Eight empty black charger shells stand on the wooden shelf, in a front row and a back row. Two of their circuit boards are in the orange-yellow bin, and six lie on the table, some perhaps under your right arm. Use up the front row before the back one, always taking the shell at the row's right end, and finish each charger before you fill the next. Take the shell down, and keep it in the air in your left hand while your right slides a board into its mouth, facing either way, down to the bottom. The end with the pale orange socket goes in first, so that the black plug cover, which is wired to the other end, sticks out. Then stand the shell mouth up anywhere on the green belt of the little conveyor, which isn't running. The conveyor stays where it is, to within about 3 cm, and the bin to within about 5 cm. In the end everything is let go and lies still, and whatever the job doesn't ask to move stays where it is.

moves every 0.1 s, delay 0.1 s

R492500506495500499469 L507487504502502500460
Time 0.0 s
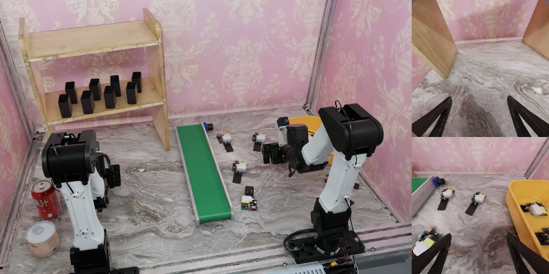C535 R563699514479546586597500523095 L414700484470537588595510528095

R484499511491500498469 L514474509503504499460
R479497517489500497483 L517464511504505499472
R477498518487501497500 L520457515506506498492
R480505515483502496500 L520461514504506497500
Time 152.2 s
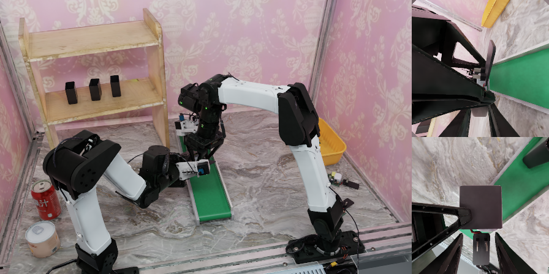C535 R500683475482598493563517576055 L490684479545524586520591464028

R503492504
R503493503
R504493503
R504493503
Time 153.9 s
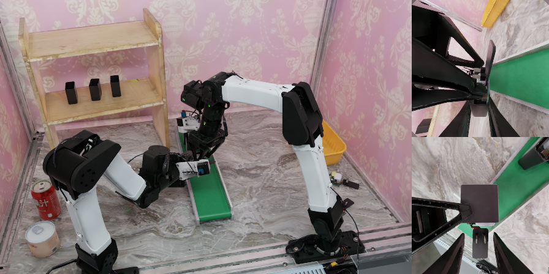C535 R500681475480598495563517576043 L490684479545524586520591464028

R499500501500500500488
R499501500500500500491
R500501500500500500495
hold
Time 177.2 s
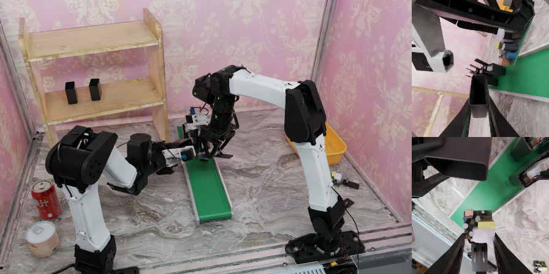C535 R509679479484598489557519580049 L483681488555520581523590462028

R489497496498499506500 L512507495500508507500
R489497496498499505500 L512506495500507505500
R489497496497499505500 L512506495500507505500
R491497496498499505500 L512507495499506504500
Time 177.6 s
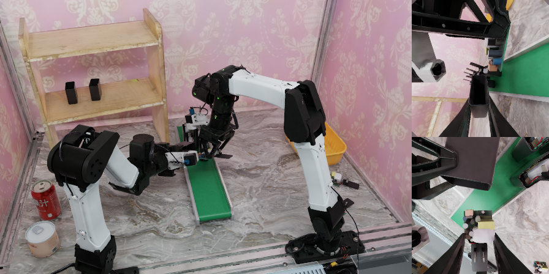C535 R508679478483598488557520580049 L485682487557522579517591463028

R493498498498500504500 L512507495499505503500
R496499499 L510504496499504501500
L507503497499503500500
L504501499
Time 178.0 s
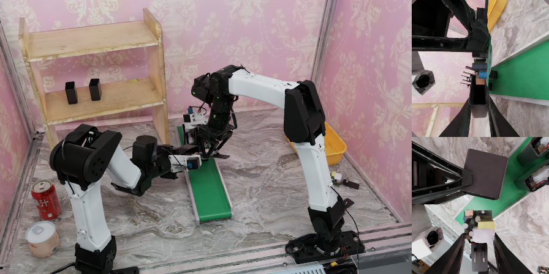C535 R506678478479597486556523580049 L488684487559524577514591462028

L504499499
L504498499
L504498499
L504498499
L503498499
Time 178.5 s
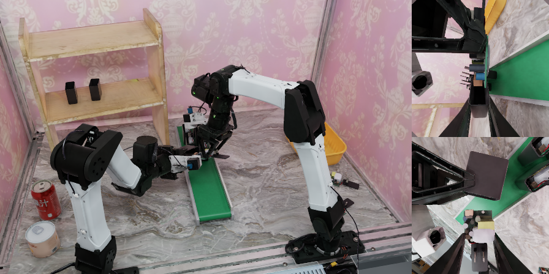C535 R506678478479597486556524579049 L488684487559524577513591461028

L502499499
hold
hold
hold
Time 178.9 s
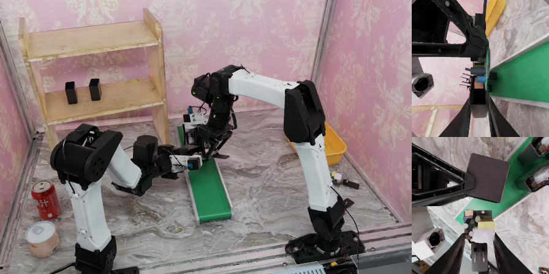C535 R506678478479597486556524579049 L489684486560523576513591461028

hold
R498501502
R495502503
R493503504
R493503504
R493502503
R493502503
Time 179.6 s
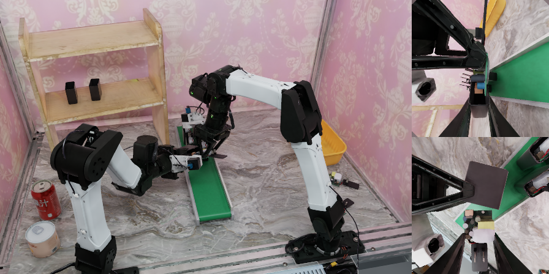C535 R504679480479597486556524579049 L489684486560523576513591461028

R494503503
R495503503
R499503503
R502502504
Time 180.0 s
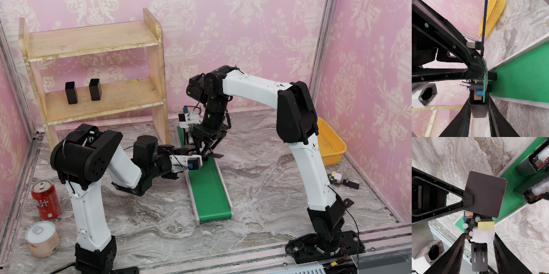C535 R502680481478597486556524579049 L489684486560523576513591461028

R504501504
R504502505
R502503506
R499504507
R499503506
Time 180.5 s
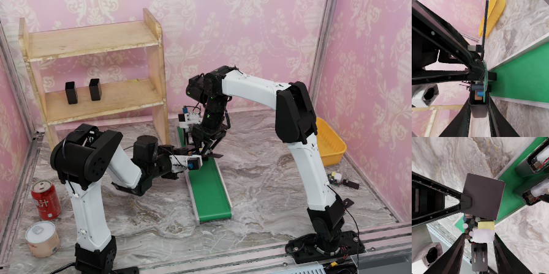C535 R501681482478597486557524579049 L489684486560524576513591461028

R498504505501501499500
R498504505501503498500
R498504505501503498500
R496505505502506496500
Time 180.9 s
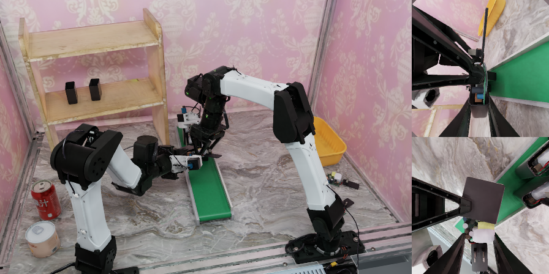C535 R500681483478596486557525578049 L488684486560524576513591461028

R496505504502509495500
R497505504503509495500
R496504503503511494500
R495503502503513493500
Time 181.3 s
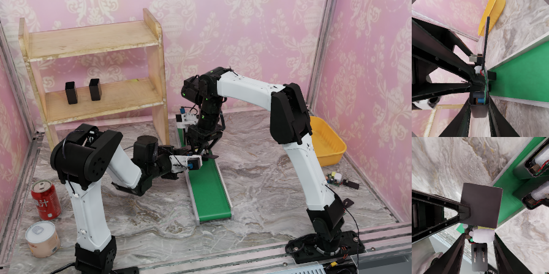C535 R499682483480597488564522574049 L488684486560524576513591461028

R494502502503513493500
R495503502502512494500
R496503501501510494500
R498503500501507496500
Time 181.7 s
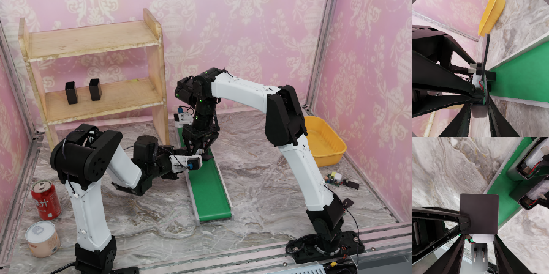C535 R495683484484598493573516566049 L488684486560524576513591461028

R500502499501504497500
R502502499500502498500
R501502499
R501502499
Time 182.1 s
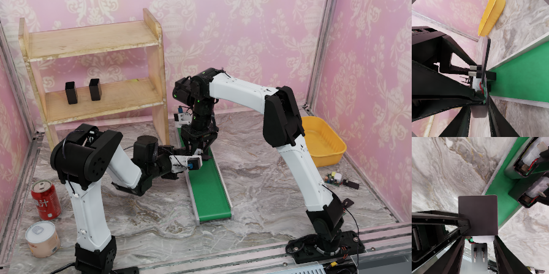C535 R495683484485599494576515564048 L488684486560524576513591461028

R501502499
R501502499
R500502499
hold
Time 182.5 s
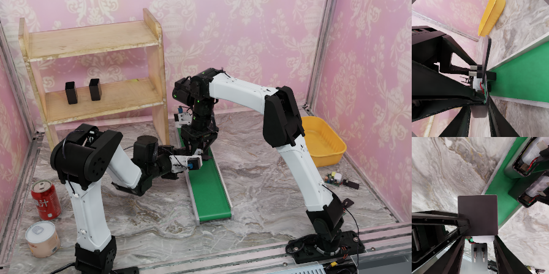C535 R496683484486599494576515564048 L488684486560524576513591461028

hold
R500501499500500499514
R500501500500500500507
hold
